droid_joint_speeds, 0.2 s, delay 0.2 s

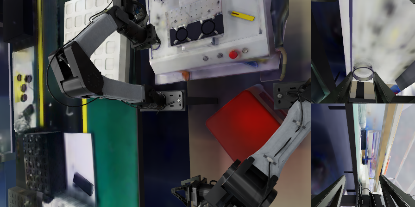R joints 142 144 62 82 51 -90, -319 165 49, -2 100 -1, -1 1 100, 76. L joints 6 96 50 -50 0 -4, 236 272 20, -9 -1 -100, 16 -99 0, 46. Camera -16 -183 739, 1 54 -84, -3 -84 -54

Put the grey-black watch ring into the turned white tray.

[0.00, 0.00, 0.00, 0.00, 0.00, 0.00, 0.18, 0.42, -0.15, 0.69, -0.83, 0.01, 0.58, 0.61]
